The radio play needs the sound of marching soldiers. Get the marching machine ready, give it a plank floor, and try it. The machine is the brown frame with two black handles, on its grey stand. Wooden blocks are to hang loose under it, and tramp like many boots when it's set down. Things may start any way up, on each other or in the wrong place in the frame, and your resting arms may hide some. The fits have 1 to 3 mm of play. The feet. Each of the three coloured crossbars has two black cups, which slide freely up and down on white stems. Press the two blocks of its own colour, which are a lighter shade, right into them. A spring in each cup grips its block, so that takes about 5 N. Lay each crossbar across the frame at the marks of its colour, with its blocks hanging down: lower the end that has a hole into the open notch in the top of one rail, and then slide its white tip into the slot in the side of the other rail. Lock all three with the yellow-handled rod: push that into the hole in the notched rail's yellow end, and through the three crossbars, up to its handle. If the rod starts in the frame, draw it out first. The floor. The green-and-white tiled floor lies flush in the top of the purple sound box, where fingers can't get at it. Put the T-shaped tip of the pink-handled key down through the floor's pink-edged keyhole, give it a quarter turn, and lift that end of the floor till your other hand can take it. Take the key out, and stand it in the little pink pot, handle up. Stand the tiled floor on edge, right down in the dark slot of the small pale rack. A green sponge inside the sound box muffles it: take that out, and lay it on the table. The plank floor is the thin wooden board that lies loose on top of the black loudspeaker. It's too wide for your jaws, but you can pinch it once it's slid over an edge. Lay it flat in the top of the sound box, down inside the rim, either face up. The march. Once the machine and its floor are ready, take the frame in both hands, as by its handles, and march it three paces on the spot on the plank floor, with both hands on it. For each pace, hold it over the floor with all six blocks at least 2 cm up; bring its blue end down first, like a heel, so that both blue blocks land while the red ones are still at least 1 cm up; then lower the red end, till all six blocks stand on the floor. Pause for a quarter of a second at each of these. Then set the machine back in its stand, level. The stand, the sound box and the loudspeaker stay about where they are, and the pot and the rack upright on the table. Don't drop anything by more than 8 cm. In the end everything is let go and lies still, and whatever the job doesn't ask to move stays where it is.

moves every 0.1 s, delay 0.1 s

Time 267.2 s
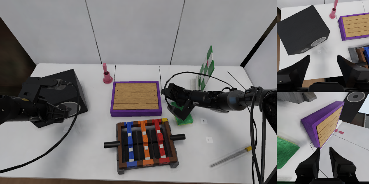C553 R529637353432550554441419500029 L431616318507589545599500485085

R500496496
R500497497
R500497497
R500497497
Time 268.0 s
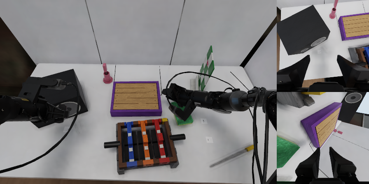C553 R529636352431549553443418500029 L431616318507589545599500485085

hold
hold
R516499500501506496500 L509502498499506502465
R531497500501512492500 L518504497498513505465
R532499501501512491500 L519505496498513505479
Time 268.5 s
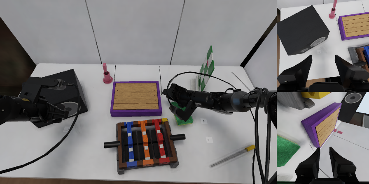C553 R531635351432549555442419501029 L432616318507589545598501483062

R538500503500514489500 L520507495497514506500
R542500502500516488500 L521510493497516507500
R538501501500514490500 L518510494497514506500
R540501499500515489500 L519510493497515507500
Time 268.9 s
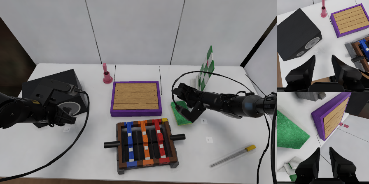C553 R542634351446555564434425509029 L439617317510589544594506467050

R543500497499516489500 L520511491496516507500
R540500496499514490500 L518511491496515507500
R542501494498515489500 L518511490497515507500
R544501492497516489500 L519510490497516508500
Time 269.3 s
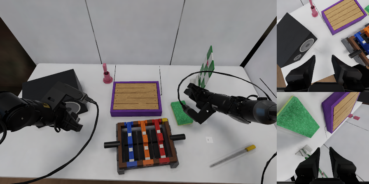C553 R554633349462559571430432519029 L445618314511590541587511452050

R541502492497515490500 L517510490498515507500
R543502489496515490500 L517510489498515508500
R544502486495515490500 L518510489498516508500
R541503486495514490500 L516511489498515508500
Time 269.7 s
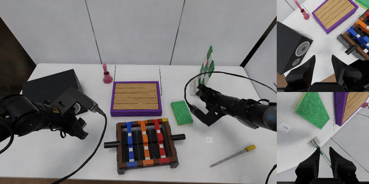C553 R566632346480564574427439532029 L451620312513591539577516438050

R541504484494515490500 L518511487498517509500
R542505482493515490500 L521511484498519509500
R545506481491517491500 L522512482499521510500
R547508481489517491500 L522511482499522510500
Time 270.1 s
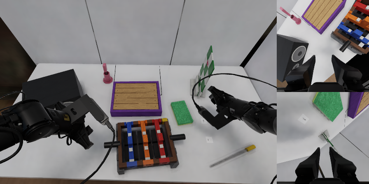C553 R579632341498569573428448547029 L458621307513592537563521425050

R534507486491513493500 L514509487499516508500
R533507483490512494500 L512509486500515508500
R534506481489513494500 L514509485500516508500
R531505483490512495500 L512509486500514508500
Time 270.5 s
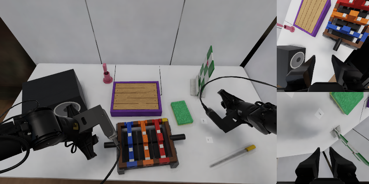C553 R590634335513575564434458562029 L464623303515592536545526415050

R530507478488513495500 L512510485500515508500
R530509474487513496500 L514510483501516509500
R526507477489511496500 L511509485501514508500
R523509473487511497500 L512509483501516508500
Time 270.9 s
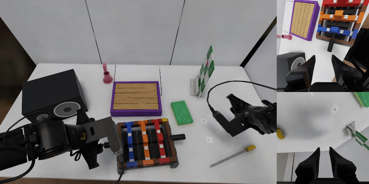C553 R599637327524582552442469575029 L469624298515592535528530409050

R522510468485512498500 L513510480501518509500
R516508475488509499500 L509509484501514508500
R512508470488508500500 L503508491500508506500
R509508467488508500500 L498507496500503504500
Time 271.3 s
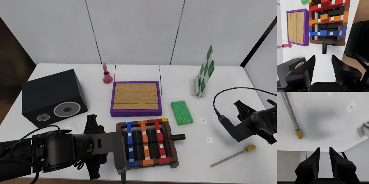C553 R605640319531587538450480585029 L474625293516592535512533406050

R508509463486508500500 L497506498499501504500
R505509471488506500500 L497506498499501504500
R503508473489505501500 L496506498499501503500
R501507475491504502500 L497505498
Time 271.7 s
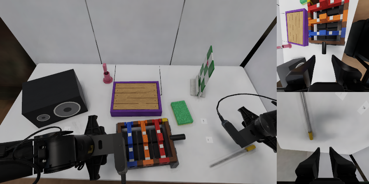C553 R607641311533590528457488589029 L474625293515592535510534406050

R500507475491504502500 L498504498
R500507477491503501500 L498503498
R500506480491503501500 L498502499
R500505482492502501500
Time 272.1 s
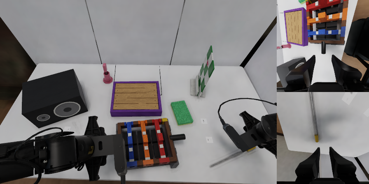C553 R607643305532592521461493592029 L473626293514593534509533406050

R500504483493502501500
R499504484493502501500
R499504484493502501500
R500504485494502501500
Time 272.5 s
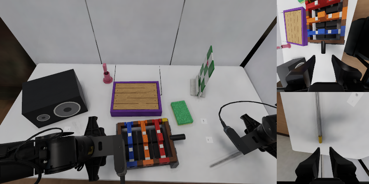C553 R607644302532593517463496593029 L473626293514593534509533406050

R500504488495501501500
R499503490495500501500
R499502492496500501500
R499502493496500501500
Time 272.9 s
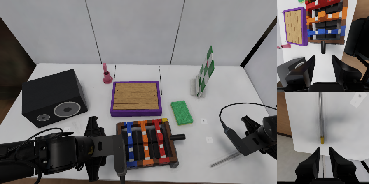C553 R607644300532594515464498593029 L473626293514593534509533406050

R499502493496500500500
R499502493496500500500
R499502495497500500500
R499501497
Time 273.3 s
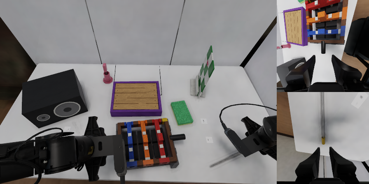C553 R607644299531594513465499594029 L473626293514593534509533406050

hold
hold
hold
hold
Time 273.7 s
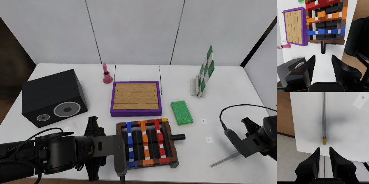C553 R607644298532594512465500594029 L473626293514593534509533406050

hold
R503510501
R507520502
R506517503
R507516506502501500500
R507516506
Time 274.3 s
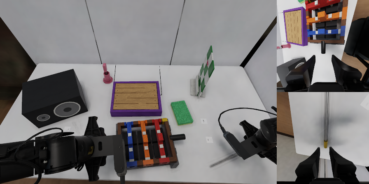C553 R608649297531595509464503593029 L473626293514593534509533406050

R507517506
R506512505
R505510505
R505509504
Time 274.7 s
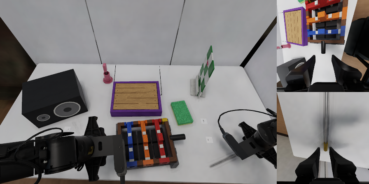C553 R610654298531595509465502594029 L473626293514593534509533406050

R504510504
R504509504
R504509504
R504509504
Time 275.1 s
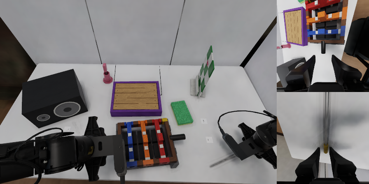C553 R611657299531595509465502594029 L473626293514593534509533406050

R502507503
R501504503
R500503502
R499503501501501501470
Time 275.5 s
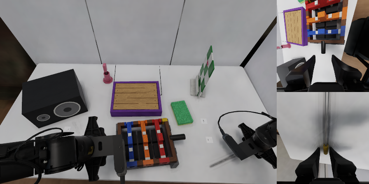C553 R612658299532594510465502594029 L473626293514593534509533406050

R499503501501501501470
R500503500500501501485
R499503500500500501487
R499503500500500501487
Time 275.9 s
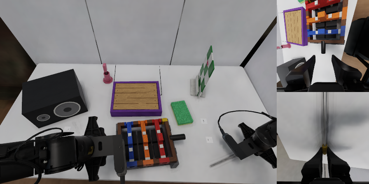C553 R612658300532594511465501594013 L473626293514593534509533406050

R500503500500500501487
R500502500
R500502500
R500502500
R500502500
R500502500
R500502500
R500502500
R500502500
R498492500 L502513505
R496482501500499500490 L504525509
R494473501 L506533513
R495465502502500500490 L508534514
R493470510505502499490 L508527513
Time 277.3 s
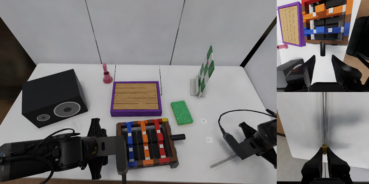C553 R611654299531595510465502594013 L473634295513593534508533406050

R491477517507503499490 L508521510
R487482528511506499490 L506516508
R483482536514508500490 L505513506
R485483534514508500490 L504510504
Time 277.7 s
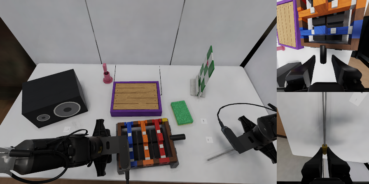C553 R606648303531594514469496595013 L475640298513593534508533406050

R482483534515507501490 L504506503
R479482535515507502490 L503504502
R478482535515507502490 L502503501
R474481535516507504490 L502502501500500500460
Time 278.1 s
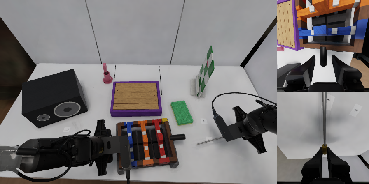C553 R600645313531592524477483596013 L475642298514593534508533406050

R472482533516507505490 L502502501500500500460
R472483531515506505490 L502502501500500500465
R474486527513504505490 L502502500500500500479
R476489522511503504490 L502502500500500500479
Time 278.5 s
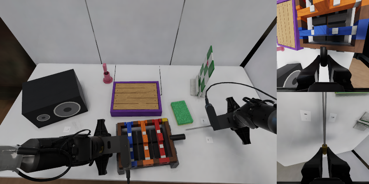C553 R592642321530589533486470594013 L475642299513593534509533406022

R479491518509502504490 L501502500500499500479
R482491516508501503490 L502501500
R485493513507500503490 L502501500
R487494511506500502490 L502501500
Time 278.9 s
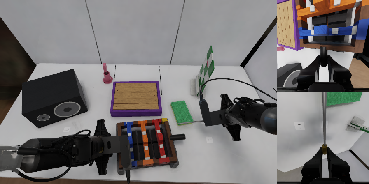C553 R586641324528588538489464593013 L475642299513593534509534406022

R488495509505500501490 L502501500
R488496508504500501490 L502501500
R489497506503500501490 L502501500
R490497505503500501490 L502502500
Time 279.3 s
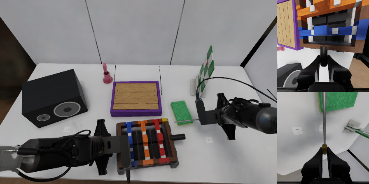C553 R583642326528587540490461592013 L475642299513593534509534406021

R493496505 L502501500
R496495505 L502501500
R498495504 L501502500
R499495504 L502501500
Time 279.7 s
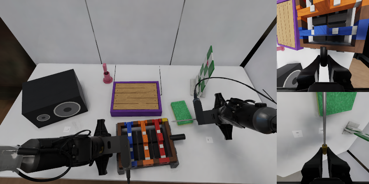C553 R581642326527587541491460591013 L475642299513593535509534406021

R499495504 L502501500
R499495504 L502501500
R499495503 L502501500
R499496503 L502501500
R499496503 L501501500
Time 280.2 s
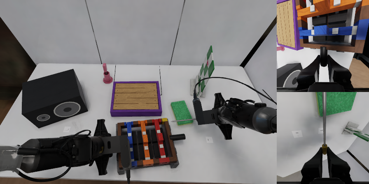C553 R581642326527587541490460591014 L475642299513593535509534406021

R500496503 L501501500
R500497502 L502501500
R500498501 L502501500
L502501500
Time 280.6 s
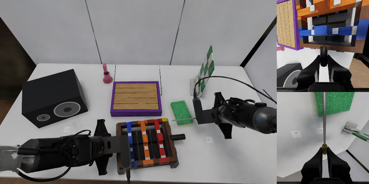C553 R581641327527587542490459591014 L475642299513593535509534406021

L502501500
L502501500
L502501500
R497500500 L502501500
R494501501 L502501500
R493501501 L502501500
R495502500 L501501500
R498502499 L502501500
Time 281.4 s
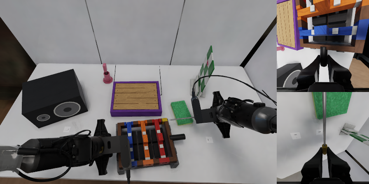C553 R579641328526586544490458590014 L475642299513593535509534406021

R500503499 L502502500
R501503498 L502501500
R501503498 L502501500
R501503498 L502502500
R501503498 L502501500
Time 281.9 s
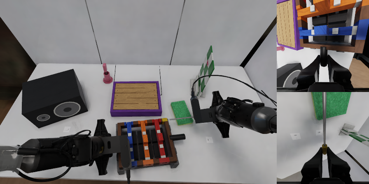C553 R578641328526586544490457590014 L475642299513593535509534406021

R501503499 L502501500
L502502500
L501502500
L502501500
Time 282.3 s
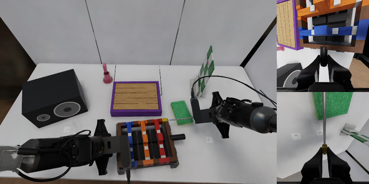C553 R579641328526586543490458590014 L475642299513593535509534406021

L502501500
R500500500 L501502500
R499500500 L502501500
R499500499 L502501500
R498500499 L502501500
R497500499 L502501500
R497500499 L502502500
R497500499 L502501500
